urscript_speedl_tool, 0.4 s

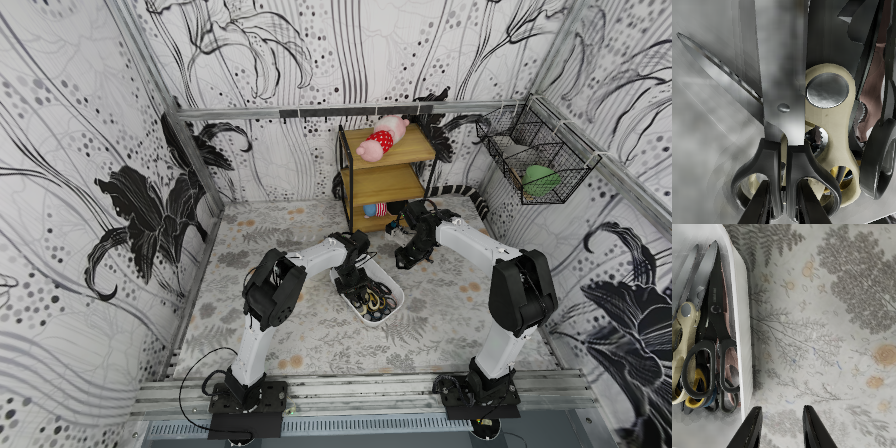R 196 760 473, -22 97 11, 81 12 58, 30. L 55 824 386, 32 92 -24, 93 -25 28, 16. Camera 874, -2 76 65, 100 3 0

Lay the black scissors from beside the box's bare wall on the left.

speedl(in_tool([-0.002, 0.000, 0.001, 0.00, 0.00, 0.00]), a=5) # right
rq_move(172) # right
speedl(in_tool([-0.031, 0.031, -0.095, 0.00, 0.29, 0.10]), a=5) # left
rq_move(255) # left
